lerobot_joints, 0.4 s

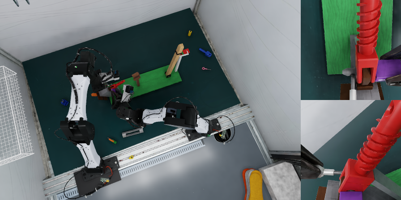R joints 62 120 63 38 46 59, 349 96 110, 94 24 -22, 3 -72 -70, 19. L joints -19 125 122 -84 14 73, 394 127 144, -2 -25 -97, -100 5 1, 6. Camera 9 12 1093, 23 -8 -97, -34 -94 0
{"right_j1.pos": 61.8, "right_j2.pos": 120.0, "right_j3.pos": 63.1, "right_j4.pos": 38.2, "right_j5.pos": 45.9, "right_j6.pos": 59.3, "right_grip.pos": 21, "left_j1.pos": -19.1, "left_j2.pos": 124.6, "left_j3.pos": 121.5, "left_j4.pos": -83.8, "left_j5.pos": 14.0, "left_j6.pos": 73.5, "left_grip.pos": 6}

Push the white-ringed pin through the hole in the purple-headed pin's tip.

{"right_j1.pos": 61.3, "right_j2.pos": 119.8, "right_j3.pos": 63.7, "right_j4.pos": 37.4, "right_j5.pos": 46.2, "right_j6.pos": 59.3, "right_grip.pos": 0, "left_j1.pos": -19.6, "left_j2.pos": 124.6, "left_j3.pos": 120.7, "left_j4.pos": -82.7, "left_j5.pos": 14.0, "left_j6.pos": 73.0, "left_grip.pos": 0}
